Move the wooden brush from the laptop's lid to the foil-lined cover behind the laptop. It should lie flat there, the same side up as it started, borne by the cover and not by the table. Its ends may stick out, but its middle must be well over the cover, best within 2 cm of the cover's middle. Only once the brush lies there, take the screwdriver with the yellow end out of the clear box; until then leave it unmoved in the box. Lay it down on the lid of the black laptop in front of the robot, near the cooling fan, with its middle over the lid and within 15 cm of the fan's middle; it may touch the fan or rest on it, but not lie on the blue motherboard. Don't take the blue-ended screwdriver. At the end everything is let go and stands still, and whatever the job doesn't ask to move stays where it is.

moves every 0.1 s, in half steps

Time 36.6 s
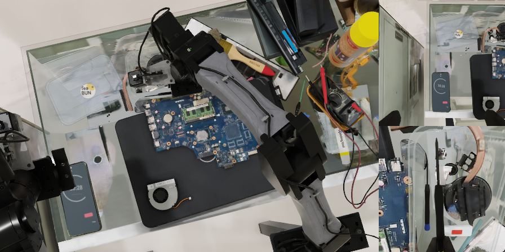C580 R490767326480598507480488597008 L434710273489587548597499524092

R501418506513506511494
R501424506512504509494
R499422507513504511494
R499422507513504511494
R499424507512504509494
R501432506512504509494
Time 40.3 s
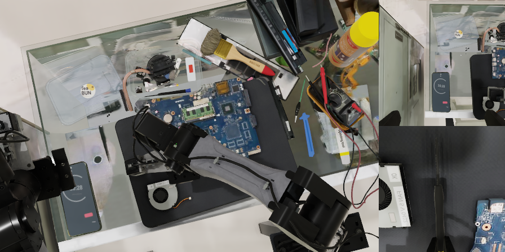C580 R491773279489599496479502598008 L434710273489587548597499524092

R494524506
R496522505
R496518505
R496518505
R496518505
R497518504
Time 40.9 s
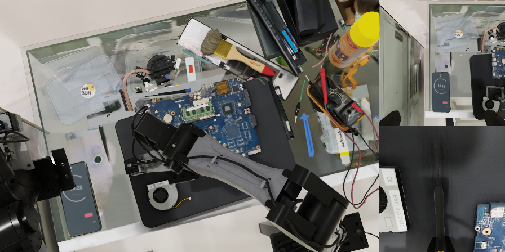C580 R491774279489599496479502598008 L434710273489587548597499524092

R499514503
R501510502
R502508499
R505508497
R506506499
R506506499
R506506499
R506506499
R506506499
R506506499
R506506499
R506506499
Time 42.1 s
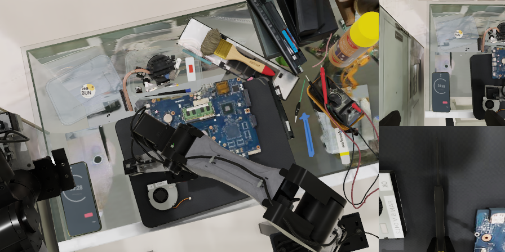C580 R490775279489599497479501598008 L434710273489587548597499524092

R506504499498500497521
R506504499498500497521
R503502498498500497516
hold
hold
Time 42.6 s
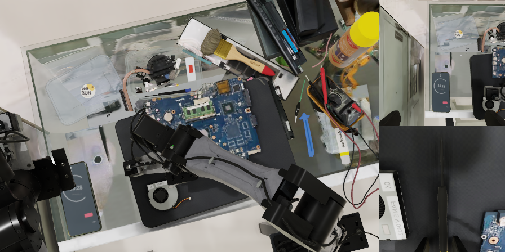C580 R490776278489599496478501598026 L434710273489587548597499524092

R503500505
R503464505505502504500
R503428505508502510500
R515388503505502509516
R530350500504502507516
R537338496508502514521
R544348496511504519513
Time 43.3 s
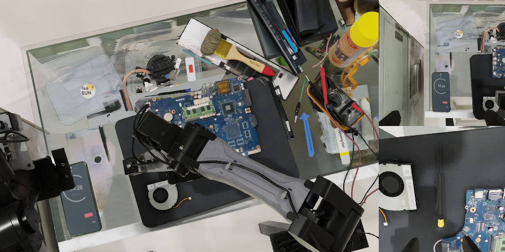C580 R491760279484599501479496598051 L434710273489587548597499524092

R543394492508502514507
R532436491501502506500
R525470491
R521480493
R518480495
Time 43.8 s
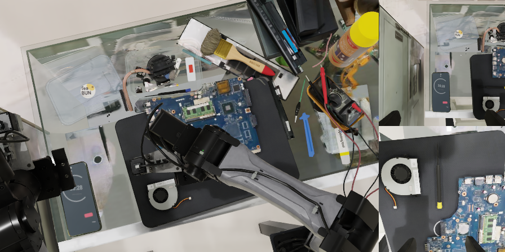C580 R494752279480598504479492598055 L434710273489587548597499524092

R515480494
R511478496
R505478497
R500478500
R496480500504500507500
